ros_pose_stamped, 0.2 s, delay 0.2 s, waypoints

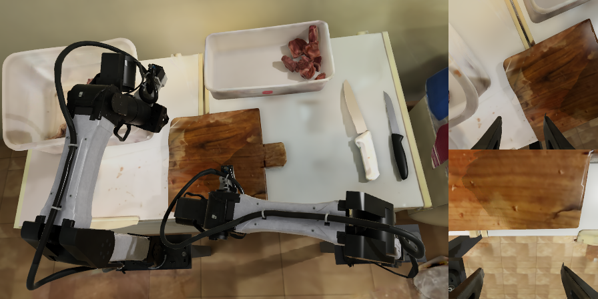R 101 71 111, 18 2 -98, 1 -100 -2, 79. L 333 239 233, 29 -14 -95, -42 -91 0, 42. Camera 3 -15 901, 32 12 -94, -3 -99 -14
right_pose: {position: {x: 0.1009, y: 0.0714, z: 0.1109}, orientation: {x: -0.996, y: -0.004, z: -0.091, w: 0.008}}
right_gripper: {position: 0.0791}
left_pose: {position: {x: 0.3331, y: 0.2386, z: 0.2334}, orientation: {x: 0.963, y: -0.212, z: 0.160, w: 0.036}}
left_gripper: {position: 0.0416}

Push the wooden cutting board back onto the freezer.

right_pose: {position: {x: 0.1039, y: 0.0416, z: 0.1323}, orientation: {x: -0.995, y: -0.006, z: -0.101, w: -0.013}}
right_gripper: {position: 0.0796}
left_pose: {position: {x: 0.3330, y: 0.2377, z: 0.2335}, orientation: {x: 0.963, y: -0.215, z: 0.160, w: 0.035}}
